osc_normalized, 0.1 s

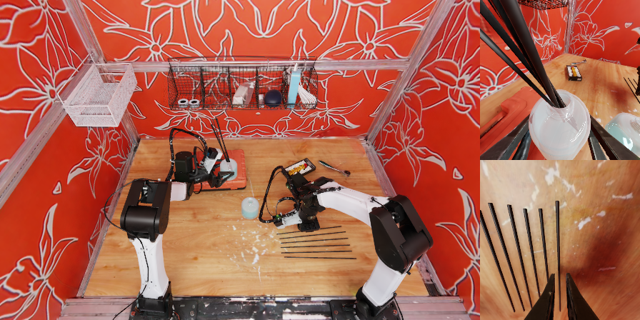R 265 -156 31, 0 -1 -100, 99 11 -1, 16. L 475 120 119, 45 -87 -21, -88 -47 5, 67. Camera -130 69 877, 65 0 -76, 0 -100 0

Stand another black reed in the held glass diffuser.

[0.000, 0.000, 0.000, 0.000, 0.000, 0.000, 0.65, 0.053, 0.004, -0.009, 0.007, 0.000, 0.018, -0.24]
